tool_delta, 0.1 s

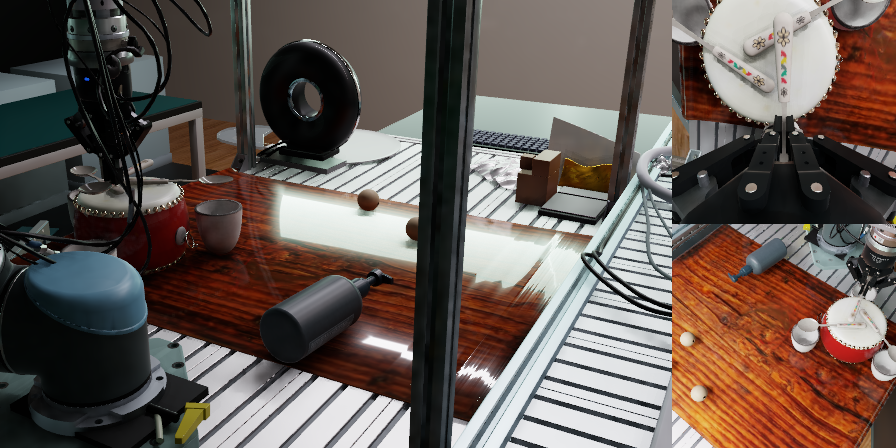R -321 346 1077, 0 100 0, 95 0 -31, 6. Camera 507, 0 37 93, 100 0 0

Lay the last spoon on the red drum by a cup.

R473500509500500508494
